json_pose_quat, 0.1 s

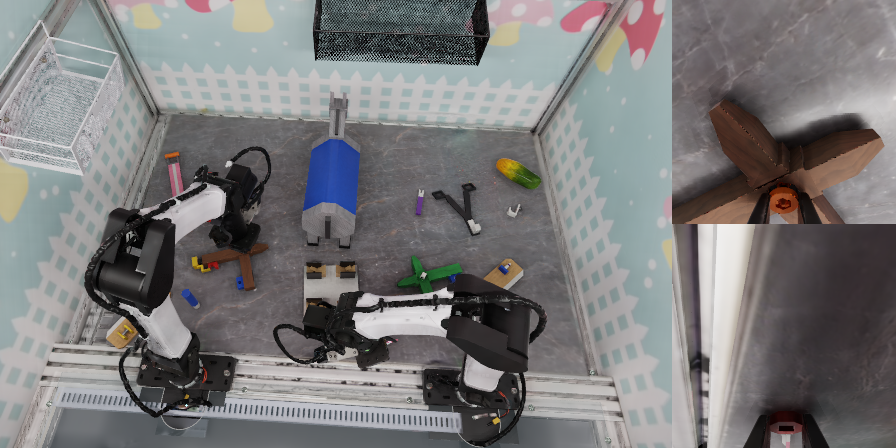R 77 -97 15, 9 -27 -96, 95 31 0, 19. L 287 231 35, -1 0 -100, -26 -97 0, 16. Camera -145 -12 944, 49 2 -87, 6 -100 1
{"right": {"position": [0.077, -0.097, 0.015], "rotation": [0.118, 0.582, 0.800, -0.085], "gripper": 0.019}, "left": {"position": [0.287, 0.231, 0.035], "rotation": [0.001, -0.991, 0.131, 0.003], "gripper": 0.016}}

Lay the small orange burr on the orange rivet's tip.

{"right": {"rotation": [0.117, 0.583, 0.800, -0.084], "gripper": 0.000}, "left": {"position": [0.287, 0.231, 0.038], "rotation": [0.001, -0.991, 0.131, 0.001], "gripper": 0.028}}
